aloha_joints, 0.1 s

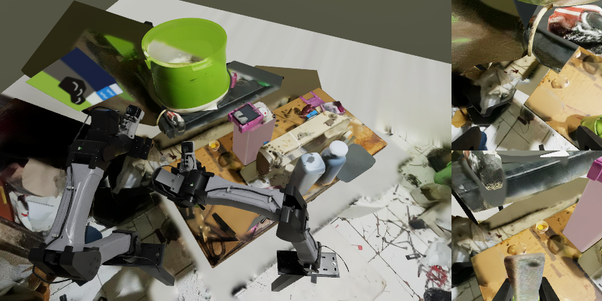R joints 76 114 110 -57 58 56, 244 102 260, 88 5 -48, 6 -100 1, 25. L joints -4 64 79 -61 6 12, 294 278 309, 68 -14 -72, -28 -96 -8, 92. Camera -190 -31 993, 55 3 -83, 5 -100 0
[-0.070, 1.113, 1.387, -1.069, 0.102, 0.214, 1.00, 1.332, 1.991, 1.926, -0.989, 1.011, 0.984, 0.27]

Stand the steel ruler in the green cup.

[-0.070, 1.113, 1.387, -1.069, 0.102, 0.214, 1.00, 1.338, 1.980, 1.863, -0.902, 1.077, 0.981, 0.22]
